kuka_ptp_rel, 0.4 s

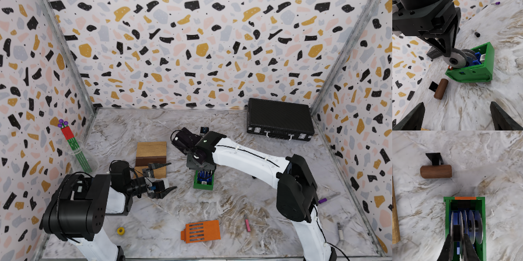R joints 54 124 110 -59 25 55, 354 34 122, 50 -7 -86, -12 -99 1, 14. L joints -1 96 20 51 62 62, 308 151 94, 42 -89 -19, -75 -22 -62, 84. Camera -136 88 848, 66 -4 -75, -2 -100 3

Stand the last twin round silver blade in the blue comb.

R: PTP_REL {A1 0.04, A2 -0.01, A3 -2.09, A4 2.08, A5 0.01, A6 0.05}
R: GRIP(0.0)
L: PTP_REL {A1 0.00, A2 0.00, A3 0.00, A4 0.00, A5 0.08, A6 0.00}
L: GRIP(85.0)
